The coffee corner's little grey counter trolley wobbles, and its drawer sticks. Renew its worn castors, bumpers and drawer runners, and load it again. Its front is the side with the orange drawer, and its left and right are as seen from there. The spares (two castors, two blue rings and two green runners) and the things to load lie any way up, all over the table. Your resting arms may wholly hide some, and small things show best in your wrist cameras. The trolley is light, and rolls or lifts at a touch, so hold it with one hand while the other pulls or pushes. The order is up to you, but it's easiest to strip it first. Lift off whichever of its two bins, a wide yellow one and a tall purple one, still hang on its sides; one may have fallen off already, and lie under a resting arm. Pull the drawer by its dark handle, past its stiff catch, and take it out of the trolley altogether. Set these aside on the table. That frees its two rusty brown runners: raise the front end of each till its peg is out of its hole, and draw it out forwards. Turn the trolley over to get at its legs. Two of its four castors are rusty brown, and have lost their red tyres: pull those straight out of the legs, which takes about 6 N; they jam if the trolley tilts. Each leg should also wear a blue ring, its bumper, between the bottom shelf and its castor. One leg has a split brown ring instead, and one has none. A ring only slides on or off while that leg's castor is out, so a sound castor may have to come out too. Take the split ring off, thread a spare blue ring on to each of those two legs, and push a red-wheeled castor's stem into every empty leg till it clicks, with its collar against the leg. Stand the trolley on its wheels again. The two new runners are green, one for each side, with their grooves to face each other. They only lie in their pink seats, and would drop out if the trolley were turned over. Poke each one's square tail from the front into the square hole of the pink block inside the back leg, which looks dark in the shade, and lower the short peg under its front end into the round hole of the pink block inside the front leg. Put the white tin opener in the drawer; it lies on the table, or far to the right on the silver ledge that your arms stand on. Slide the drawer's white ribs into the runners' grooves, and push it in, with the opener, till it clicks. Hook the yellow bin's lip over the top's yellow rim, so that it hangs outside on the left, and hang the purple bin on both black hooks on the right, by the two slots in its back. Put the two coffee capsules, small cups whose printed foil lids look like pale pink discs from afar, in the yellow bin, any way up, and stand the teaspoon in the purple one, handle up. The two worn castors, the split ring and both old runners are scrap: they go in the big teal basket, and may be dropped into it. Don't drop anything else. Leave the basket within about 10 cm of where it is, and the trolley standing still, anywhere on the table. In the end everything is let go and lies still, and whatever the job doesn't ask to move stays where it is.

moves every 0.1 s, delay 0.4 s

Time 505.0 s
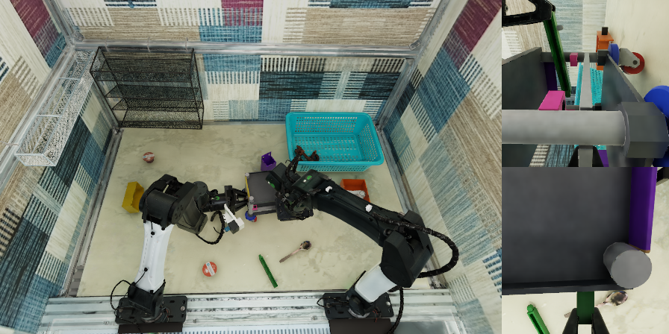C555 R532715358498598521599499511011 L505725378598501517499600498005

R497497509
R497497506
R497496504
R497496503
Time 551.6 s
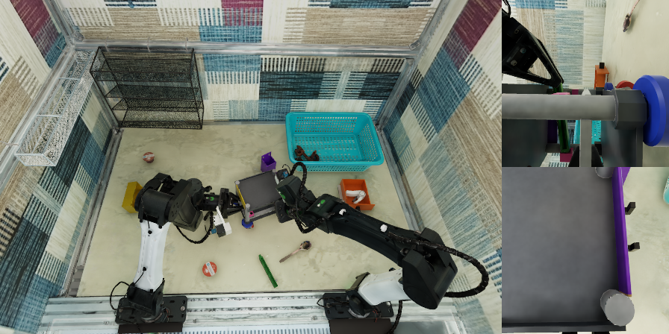C555 R527715366477580555594502535011 L501725370600501494499600497005

R502501497 L500500502
R501501498 L500500503
R501501498 L499500503
L499500503
L499500503
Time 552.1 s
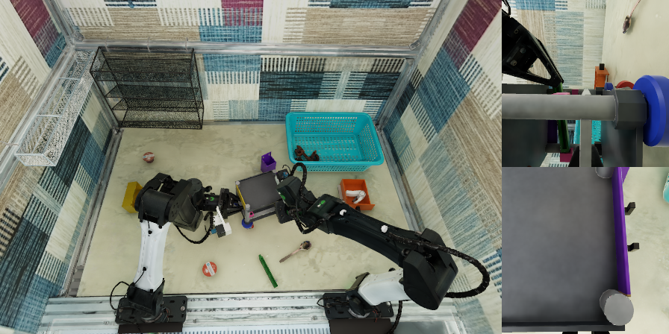C555 R527714366478581555594502535011 L501725369600501493499600497005

L499500503
R502503500501499500490 L499500503
R503504501502498500490 L499500503
R503506501503498500490 L499500503
R504508501504497500490 L499501503
R502511501506497501490 L499501503
R501512500507497501490 L499501503
R500512501507498502490 L500501503
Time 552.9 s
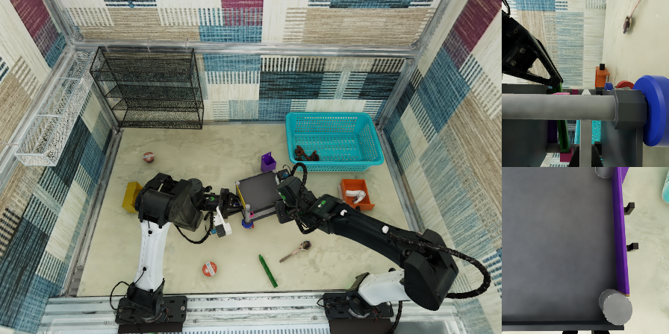C555 R528714365477580555594502535011 L501724369600500493499600498005

R501512501507499501490 L500501503
R500512501507499501490 L500501503
R501513501508499501490 L500501503
R501511500506499501490 L500501503
